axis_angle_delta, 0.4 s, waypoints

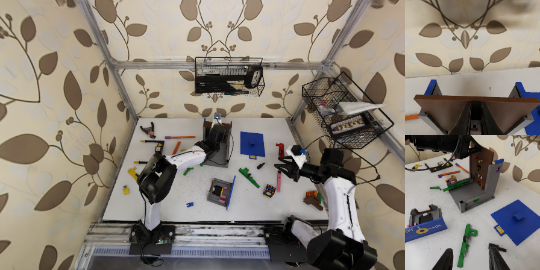R 245 -259 241, 57 70 -43, 78 -63 -1, 37. L 476 2 226, 95 -14 -28, -14 -99 1, 12. Camera -127 70 889, 63 1 -78, 1 -100 -1

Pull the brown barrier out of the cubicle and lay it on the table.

right position: 0.0 0.1 0.1; rotation: -0.97 -0.18 0.16 0.5; gripper: 3.7
left position: 0.3 -0.3 4.3; rotation: -0.75 -0.64 -0.19 5.2; gripper: 0.9
